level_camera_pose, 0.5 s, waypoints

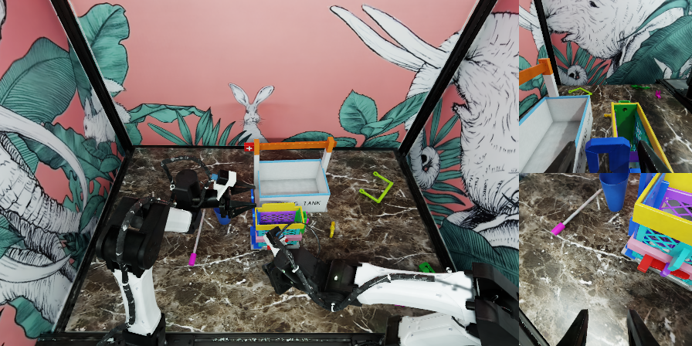R 42 752 314, -50 70 51, 80 15 58, 36. L -14 690 493, 100 -1 6, 6 4 -100, 55. Camera 887, 1 76 64, 100 -1 0
R511688329450570551580515558036 L497672373600499506506504400055

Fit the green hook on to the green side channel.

L496674373600499506506501400056
